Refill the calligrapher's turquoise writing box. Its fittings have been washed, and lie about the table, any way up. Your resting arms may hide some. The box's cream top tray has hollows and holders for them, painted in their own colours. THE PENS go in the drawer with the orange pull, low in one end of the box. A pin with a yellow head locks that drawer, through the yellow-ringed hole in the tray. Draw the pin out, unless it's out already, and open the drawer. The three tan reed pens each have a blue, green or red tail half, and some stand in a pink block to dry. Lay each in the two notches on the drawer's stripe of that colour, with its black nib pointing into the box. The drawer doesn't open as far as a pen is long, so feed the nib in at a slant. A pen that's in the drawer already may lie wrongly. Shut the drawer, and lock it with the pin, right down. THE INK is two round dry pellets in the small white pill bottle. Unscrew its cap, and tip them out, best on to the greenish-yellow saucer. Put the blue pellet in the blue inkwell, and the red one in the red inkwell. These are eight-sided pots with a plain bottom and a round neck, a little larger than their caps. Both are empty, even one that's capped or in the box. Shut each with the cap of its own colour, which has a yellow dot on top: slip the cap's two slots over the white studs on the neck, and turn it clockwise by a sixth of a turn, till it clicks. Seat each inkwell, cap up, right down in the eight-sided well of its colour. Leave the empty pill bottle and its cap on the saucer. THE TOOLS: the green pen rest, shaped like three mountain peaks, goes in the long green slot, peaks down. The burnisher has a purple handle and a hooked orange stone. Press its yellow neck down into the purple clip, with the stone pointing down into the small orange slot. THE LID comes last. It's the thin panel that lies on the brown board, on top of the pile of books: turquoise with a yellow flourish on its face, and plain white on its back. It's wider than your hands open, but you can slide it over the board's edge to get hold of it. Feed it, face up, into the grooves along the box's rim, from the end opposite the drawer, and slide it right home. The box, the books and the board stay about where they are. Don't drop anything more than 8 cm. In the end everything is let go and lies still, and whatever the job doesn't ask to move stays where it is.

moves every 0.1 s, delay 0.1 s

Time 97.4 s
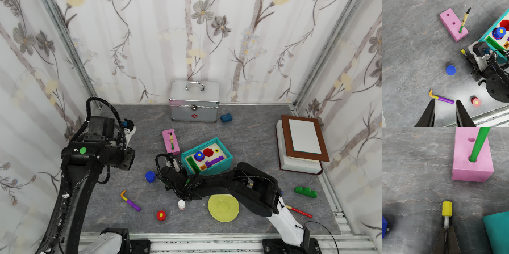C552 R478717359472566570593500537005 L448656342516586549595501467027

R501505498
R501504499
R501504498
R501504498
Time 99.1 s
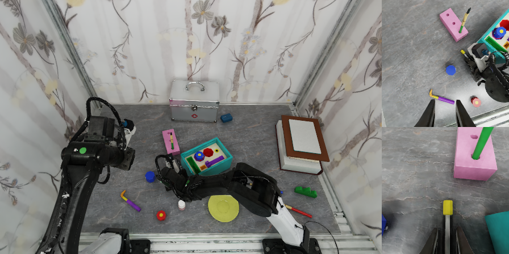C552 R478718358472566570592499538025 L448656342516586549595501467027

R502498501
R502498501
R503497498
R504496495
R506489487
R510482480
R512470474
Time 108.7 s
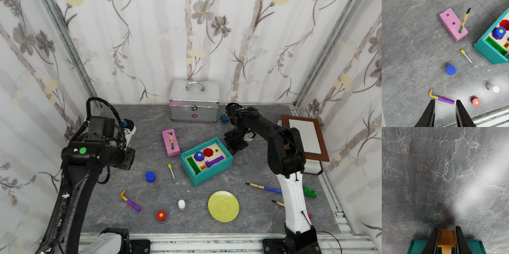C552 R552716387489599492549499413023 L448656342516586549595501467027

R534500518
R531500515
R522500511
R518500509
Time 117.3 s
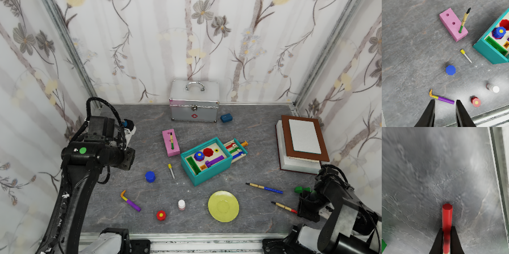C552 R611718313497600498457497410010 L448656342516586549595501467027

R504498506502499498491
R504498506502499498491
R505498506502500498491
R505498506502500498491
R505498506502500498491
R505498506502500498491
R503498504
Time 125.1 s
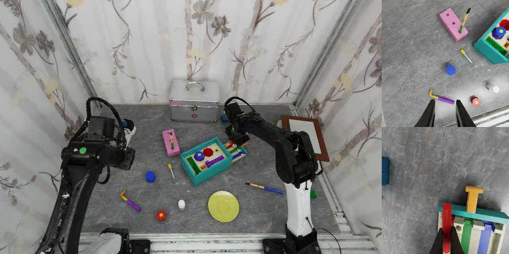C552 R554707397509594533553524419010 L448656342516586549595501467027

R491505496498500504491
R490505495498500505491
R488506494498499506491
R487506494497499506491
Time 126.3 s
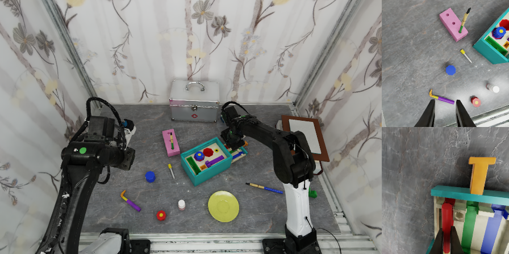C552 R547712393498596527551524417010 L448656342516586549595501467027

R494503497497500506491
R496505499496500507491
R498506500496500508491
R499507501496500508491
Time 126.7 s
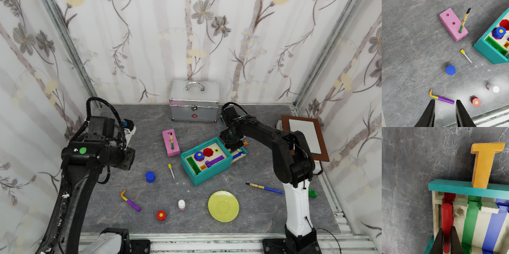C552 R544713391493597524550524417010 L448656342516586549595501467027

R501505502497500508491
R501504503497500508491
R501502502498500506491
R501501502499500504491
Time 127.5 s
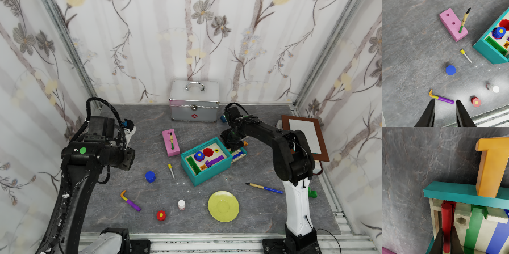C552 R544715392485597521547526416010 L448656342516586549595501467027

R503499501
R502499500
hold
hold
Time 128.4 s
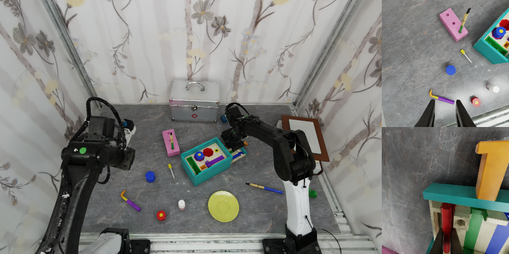C552 R545715392484596521547526416015 L448656342516586549595501467027

R501497500500500499505
R501497500
R501497500
R500497500
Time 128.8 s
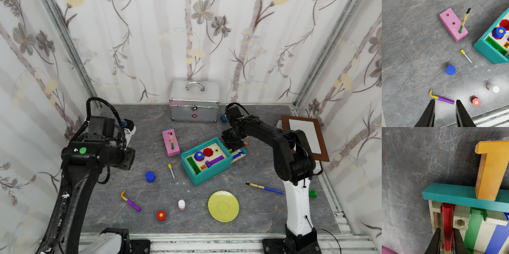C552 R545715392484597520547525416017 L448656342516586549595501467027

R500497501
R500494501 L503503509501502499511
R501492501 L506506517502504497511
R502481499 L515517539505510494507
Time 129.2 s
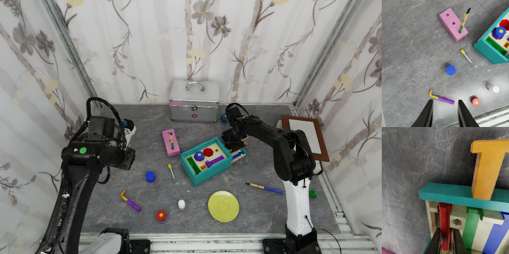C552 R545715391485597519547524415017 L448656343517585549594500467037

R503470498 L523527556507516491500
R504460496 L530537571512521489500
R505452495 L534540578517525487500
R504456498503500501500 L537542576523528485500
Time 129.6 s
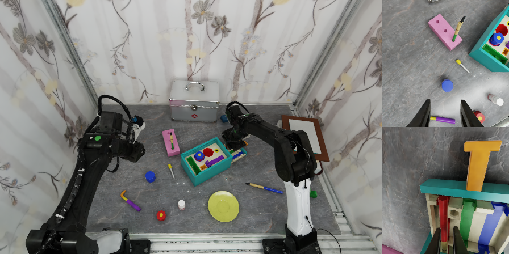C552 R545709390485597518548523415017 L455671360532583546588492453038

R504465499503500501500 L539542573527531483500
R504478499 L538540560531532483500
R503487498 L536537549533532483500
R502488499 L528522533530526486500
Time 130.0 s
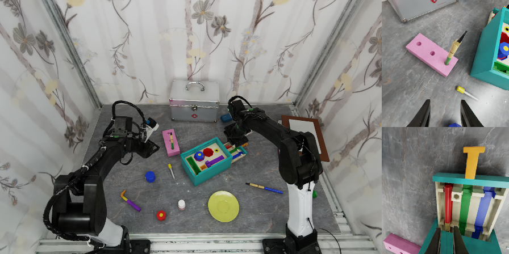C552 R546704389485597519548524415017 L465692376557569545571488430038

R501487501 L522508523527521489500
R501487502503501501500 L514492515522514493500
R500487502503501501500 L509487510516509495500
R500488503503501501500 L505491505510506497500
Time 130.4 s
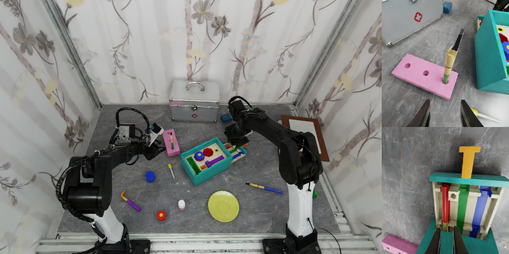C552 R546702389485597519548524416017 L470694382569554548558498419038

R500491502 L502496502505504498500
R500495502 L501500500502503498500
hold
L501502499
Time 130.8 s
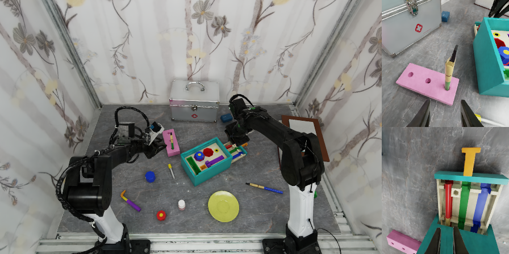C552 R546700389484597520548526416017 L470693382571552548557500417038

L501502499
L501502499
L500502499
L500502499
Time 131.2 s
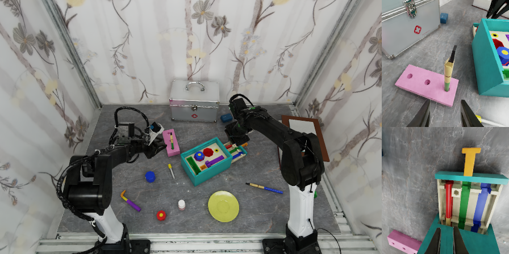C552 R546700389484597521547526416017 L470693382572551548556500417038

hold
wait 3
L511502505502498501500
L523504511504496502500
L524506516504495502500
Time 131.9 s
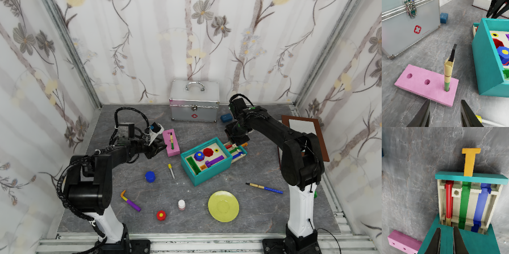C552 R546700389484597521547526416017 L472694383571551549556501417038

L524506519503496501500
L511505518503495501500
L505503516503495501500
L503496514503496501500
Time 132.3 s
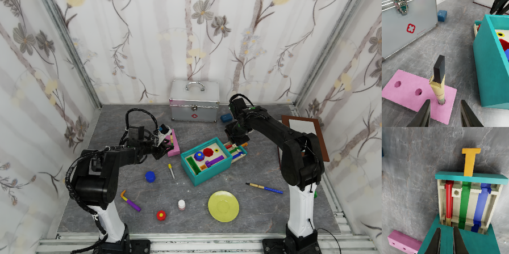C552 R546700389484597521547526416017 L477699385570552549557501418038

L504493511503497501500
L503493509503498500500
L503492509503498500500
L503492508503498500500
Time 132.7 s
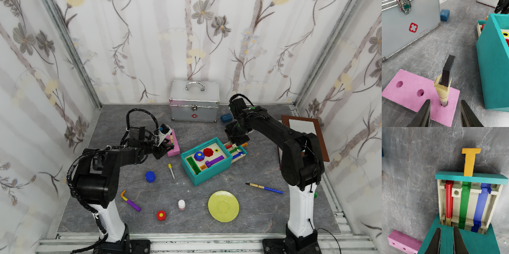C552 R546700389484597521547526416017 L477699386569551550558501418038

L503493508
L502494507
L502495506
L500497503
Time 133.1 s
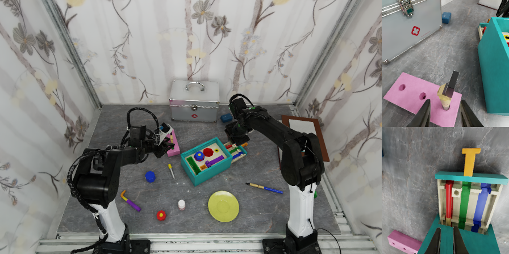C552 R546700389484597521547526416017 L478698387569550552559503419038

hold
hold
L500500500500501500462
L500500500500501500462
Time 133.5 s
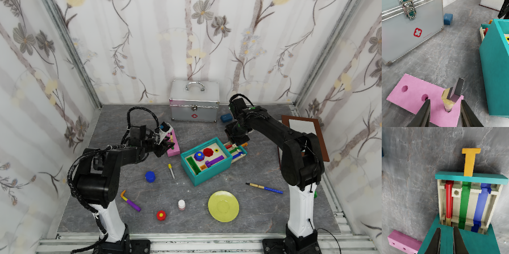C552 R546700389484597521547526416017 L478698388568550553559503420018

L500500499500501500483
L500500499500501500490
L500500499500501500490
L500500499500500500490
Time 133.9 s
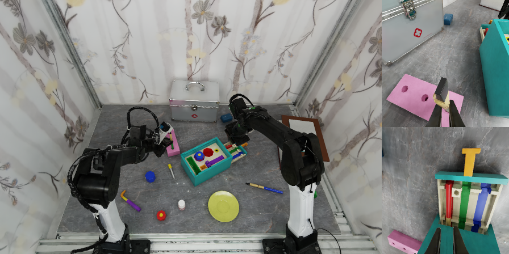C552 R546700389484597521547526416017 L478698388569550553559503420011

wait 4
R498495499500498500519 L500497499499500500490
R496489498500496501519 L501493498
R487472493501489503511 L501485498
R479458487501483504500 L501478498
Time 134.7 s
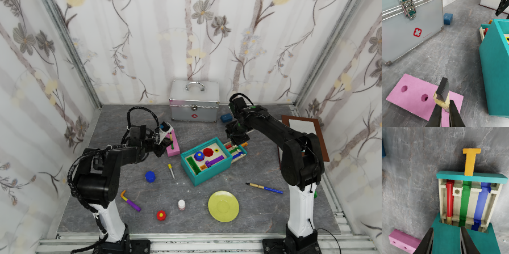C552 R546698390484596521548526416035 L478698388568551552559502420011

R465443474502470507500 L501472498
R453433461504460510500 L501467498
R446427447506451513500 L503470497503501501490
R446422439507447515500 L504475496504502501490
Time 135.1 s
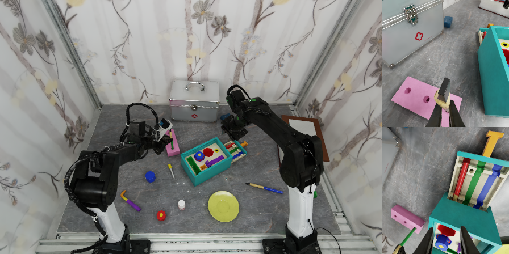C552 R535683384473595517569531435035 L478691388568551552559502420010

R454425439508450516500 L511472493510506503490
R461433441509454516500 L516466491516510505490
R473451450506464512500 L528457485528517509490
R481463460505472510500 L536452480538522512491
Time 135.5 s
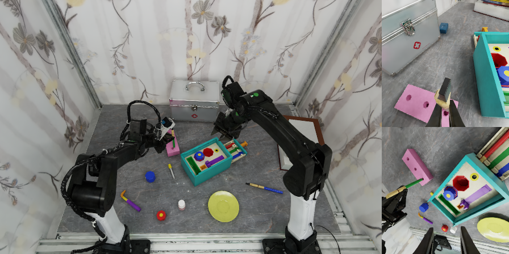C552 R523665369456589508585545472035 L483685386571549551552513416010

R488474474503482508500 L542459474547525514491
R493481482502489506500 L542470469552526515491
R495483487503493506500 L539480465555524514491
R495483490503495505500 L537480465558523513491
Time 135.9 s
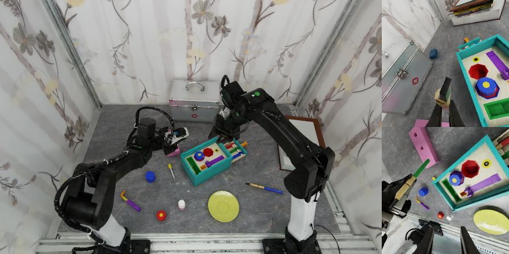C552 R521662365453588503587547482035 L499678374581536547519559422010

R495483491503495505500 L534474462562521510491
R495483491503496505500 L532467459565520508491
R495484492503496505500 L525465459562517505491
R496488494502498504500 L520465461557514503491
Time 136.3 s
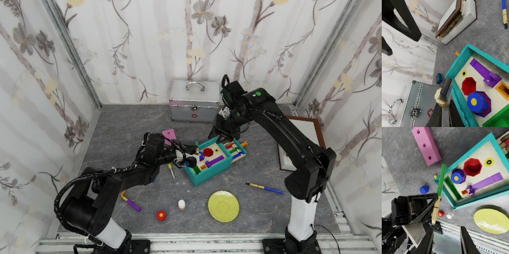C552 R520659363450586503585550486035 L510676360589521540496592461010

R498494497 L512468471546508500491
L507472479535505499491
R499505502 L501478489523501498491
R500505502 L498482495515499498491
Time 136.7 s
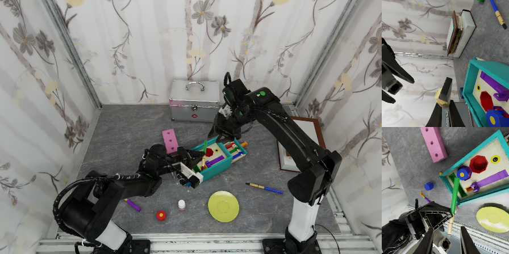C552 R520657362448585503585552487035 L514671353593510537493599490010

R500505502 L497487497509498498491
R500505502 L497491497505498499491
R500505502 L497493497503498499491
R500505502 L497494497502498499491
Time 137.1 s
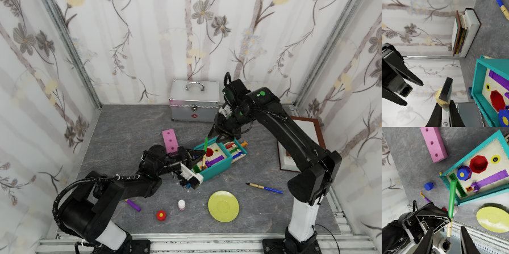C552 R520657362448585503584552487035 L514669353592507537494600496010

R500505502 L498496498
R500504501 L498498499
R500504501
R500504501
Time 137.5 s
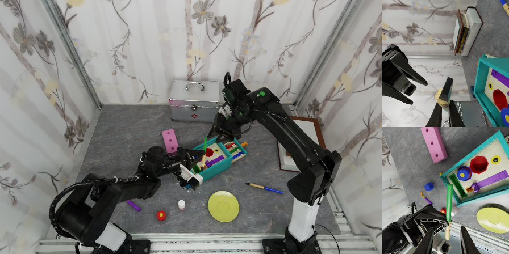C552 R520657362448585503584552487035 L513668352592506539494600497010

R500504501
R500503501
R500502501
hold
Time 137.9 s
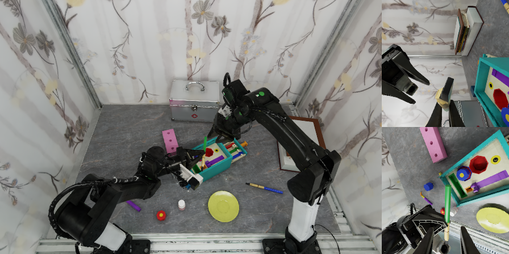C552 R519658363448586503585552487035 L513668352592506539494600497010

hold
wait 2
R491513502501500500500
R481527505501500501500
R480532503
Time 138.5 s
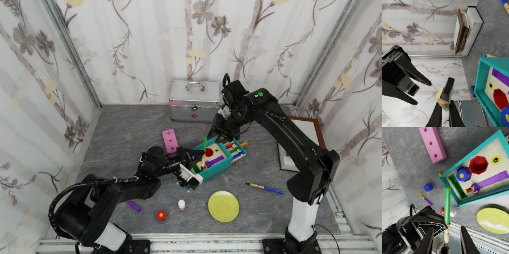C552 R518662363449586502585551486035 L513668352592506539494600497010

R482526503501500501500
R487512506503501501500
R491504508504502502500
R495501506503501501500
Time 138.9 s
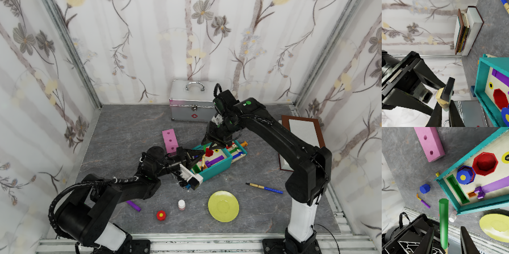C552 R513669363448586501585551486035 L513668352592506539494600497010

R498501503
R499499502
hold
R499499501502500500465
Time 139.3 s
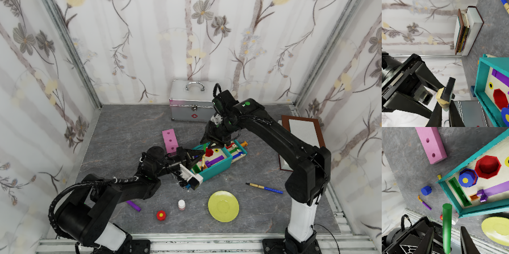C552 R513669363448585502584552486035 L513668352592506539495600497010

R499499501501500500465
R500499500501500500484
R499499500501500500490
R500499500501500500490
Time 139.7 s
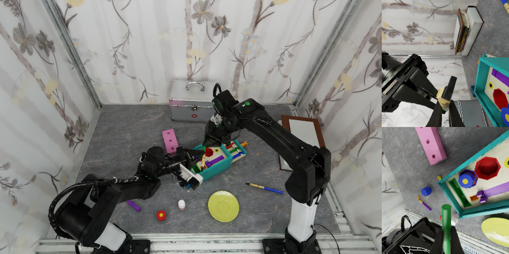C552 R513669364448586503585551486010 L513669353592507539494600497010

R500499500501500500490
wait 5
R500498500
hold
R500498500
hold
R500498500
R500498500
hold
hold
L501499500501501500516
L501499500501501499516
L501499500501501500513
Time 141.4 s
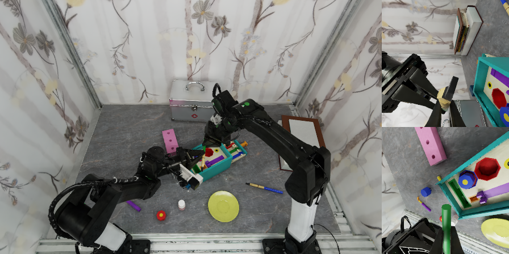C552 R513669364448586504585552487010 L513668353592506539494600497024

R501499499
R501499498
R501499498
R501499498 L498501499
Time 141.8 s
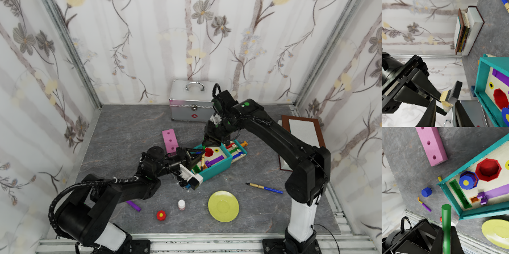C552 R513669364448585504584552487010 L513668352592506539495600497025

R501500498 L495501499
L488501495
L481500492
R504499504502501499490 L475501489
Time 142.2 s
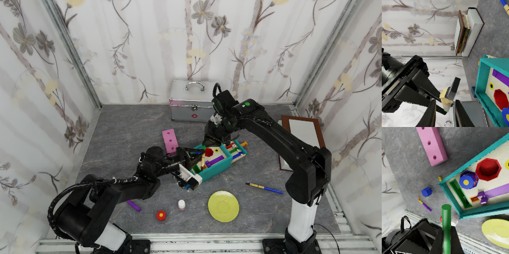C552 R513669364448585504584552487010 L510666351592504539496600499025

R507496509504502498490 L474504487
R517489524512506496490 L480507489
R526482537520509494490 L486509491497501502500
R540468553529514492490 L493510493497501502500
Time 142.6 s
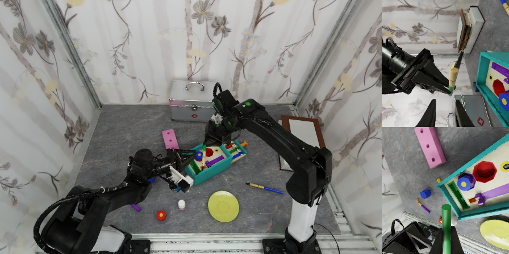C552 R517666368452586514586550487010 L504665349592503539496600500025

R551457565536518490490 L496510495497500502500
R560450567539521488490 L497510497497500502500
R565446566539523486490 L497509498497500501500
R568443558537525485490 L497509498497500501500
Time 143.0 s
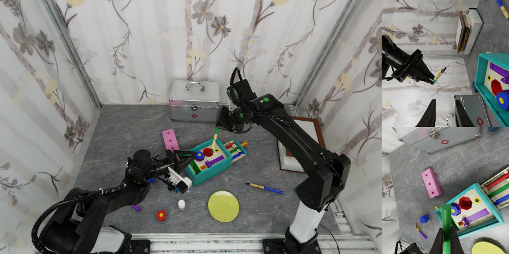C552 R531654382463580547587547487010 L504665348593504538496600500025

R571440553536527485490 L497509498497499501500
R570444543531528487490 L498507499
R568449536527528488490 L499504500
R554482528513527494490
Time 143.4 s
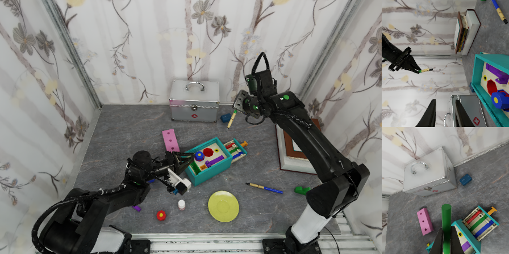C552 R550638394488565575588542478010 L503667348592505538495600498025

R539513523501525499490
R523551516486524505490
R513581511475524510490
R509600502466526511490
